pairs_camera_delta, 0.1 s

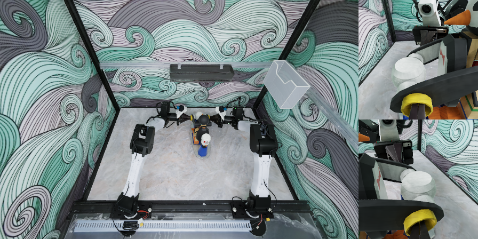R 210 -10 1004, -95 -10 30, 28 -74 62, 0. L 71 -10 1000, 98 3 18, 9 79 -60, 0. Camera 869, 0 -66 -75

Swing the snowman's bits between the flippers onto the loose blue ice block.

R: position x=-2 y=+2 z=-1 rotation rx=-0.2 ry=-0.3 rz=-0.4 | L: position x=+5 y=+6 z=+2 rotation rx=-0.9 ry=-0.8 rz=-0.1
